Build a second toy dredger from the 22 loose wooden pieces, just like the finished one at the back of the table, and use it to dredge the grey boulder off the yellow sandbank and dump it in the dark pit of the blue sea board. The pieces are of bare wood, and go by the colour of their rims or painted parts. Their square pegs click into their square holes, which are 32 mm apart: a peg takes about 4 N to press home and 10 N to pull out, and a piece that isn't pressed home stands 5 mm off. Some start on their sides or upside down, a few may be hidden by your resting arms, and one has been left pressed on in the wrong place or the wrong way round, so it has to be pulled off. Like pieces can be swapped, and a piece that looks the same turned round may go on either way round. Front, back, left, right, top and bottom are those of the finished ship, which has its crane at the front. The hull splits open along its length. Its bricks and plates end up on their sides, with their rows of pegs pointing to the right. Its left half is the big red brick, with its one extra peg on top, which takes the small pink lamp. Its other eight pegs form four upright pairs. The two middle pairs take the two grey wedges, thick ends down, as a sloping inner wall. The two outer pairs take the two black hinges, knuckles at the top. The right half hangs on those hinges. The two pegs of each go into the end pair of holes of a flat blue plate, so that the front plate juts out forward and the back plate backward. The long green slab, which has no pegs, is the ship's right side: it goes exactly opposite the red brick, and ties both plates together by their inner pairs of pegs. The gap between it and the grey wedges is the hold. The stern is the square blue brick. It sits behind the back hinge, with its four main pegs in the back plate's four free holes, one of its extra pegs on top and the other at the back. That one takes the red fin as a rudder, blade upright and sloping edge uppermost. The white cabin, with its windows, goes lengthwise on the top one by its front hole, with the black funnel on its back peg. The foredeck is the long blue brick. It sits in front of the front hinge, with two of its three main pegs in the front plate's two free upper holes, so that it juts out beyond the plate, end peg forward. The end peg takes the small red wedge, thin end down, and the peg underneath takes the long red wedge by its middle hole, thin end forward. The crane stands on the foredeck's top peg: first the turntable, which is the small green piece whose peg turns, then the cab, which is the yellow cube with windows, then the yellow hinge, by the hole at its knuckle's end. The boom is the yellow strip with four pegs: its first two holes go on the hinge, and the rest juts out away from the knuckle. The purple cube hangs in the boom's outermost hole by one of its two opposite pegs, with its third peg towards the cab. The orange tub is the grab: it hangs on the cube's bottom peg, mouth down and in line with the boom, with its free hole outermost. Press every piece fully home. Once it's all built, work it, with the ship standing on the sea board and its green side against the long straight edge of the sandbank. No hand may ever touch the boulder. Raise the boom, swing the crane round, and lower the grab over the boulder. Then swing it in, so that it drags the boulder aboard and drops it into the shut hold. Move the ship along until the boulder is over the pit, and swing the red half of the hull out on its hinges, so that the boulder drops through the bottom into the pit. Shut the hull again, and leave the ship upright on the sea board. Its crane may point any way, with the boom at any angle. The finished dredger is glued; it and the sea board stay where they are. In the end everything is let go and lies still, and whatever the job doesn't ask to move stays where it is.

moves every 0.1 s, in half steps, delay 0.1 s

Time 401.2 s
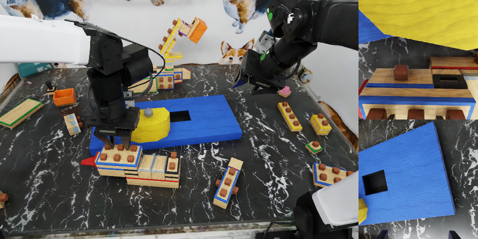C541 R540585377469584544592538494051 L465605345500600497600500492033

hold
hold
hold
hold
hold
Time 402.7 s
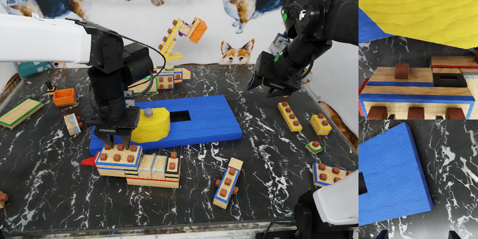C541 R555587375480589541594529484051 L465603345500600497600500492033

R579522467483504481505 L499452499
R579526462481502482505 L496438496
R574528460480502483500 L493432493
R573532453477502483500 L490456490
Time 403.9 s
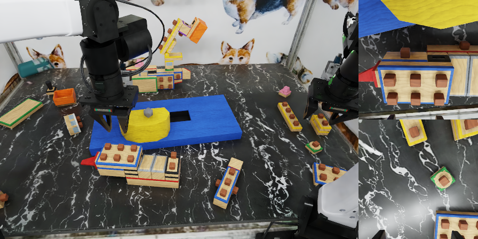C541 R588597357500598518595506468055 L466591345500600498600499492033

R526530439475496500500 L496504496
R516528446477496503500 L496504496
R509530450480496503500 L496504496
R508532449479498505500 L496504496
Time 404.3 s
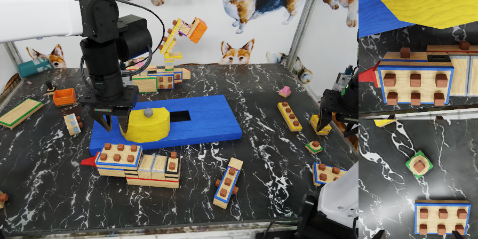C541 R593601350502599510594502467055 L466592345500600497600500492033

R505530452482498505500 L496504496
R505524460485498505500
R502522463485498505500
R501520467485498505500
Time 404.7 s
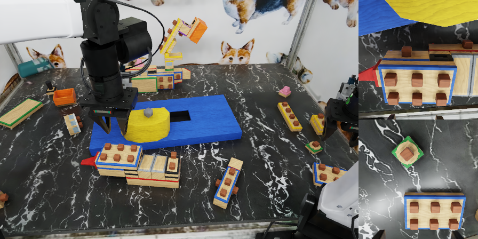C541 R595603347502600506594500467055 L465592345499600497600500492033

R501520467486500506500
R499520466486500506500
R498518468487500504500
R494514475487498504500
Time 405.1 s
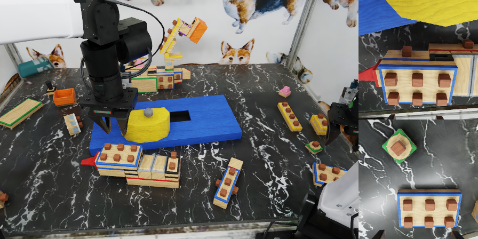C541 R596605345502600504594500467055 L465592345499600496600500492033

R493512479490498504500
R494510480490500504500
R493510482492500506500
R493510482492500506500
R493510482492500506500
R493510482492500506500
R491510480492500506500
R491510483492500506500
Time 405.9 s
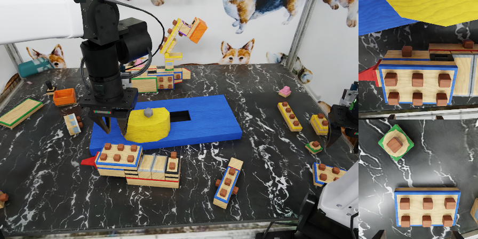C541 R596605344502600503594499467055 L465592345499600496600500492033

R490508485493500504500
R491506486493500504500
R491506486493500504500
R491506486493500504500
R491506486493500504500
R491506486493500504500
R493506487494500503500
R494504489
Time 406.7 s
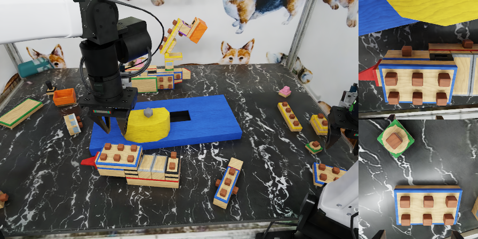C541 R595606343500600500594500467055 L465592345500600497600500492033

R497502494
hold
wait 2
R499518496
R500536494
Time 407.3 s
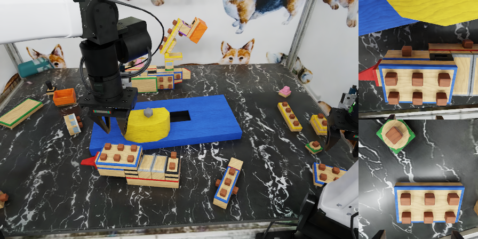C541 R595608341499600499594500467055 L465592345500600497600500492033

R501550496500502500500
R509548506
R513534512507504496500
R514528517508504494500
